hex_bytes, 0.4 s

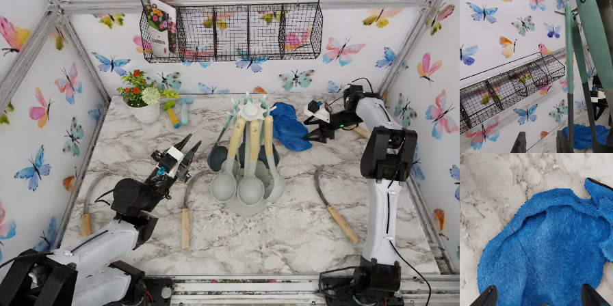R 267 785 636, -76 63 16, 21 0 98, 70. L -102 530 400, 61 -33 72, 79 38 -49, 22. Camera 835, -2 83 56, 100 2 0

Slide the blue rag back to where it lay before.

80E7FE8038017FE8013A9800800800800800800C0F
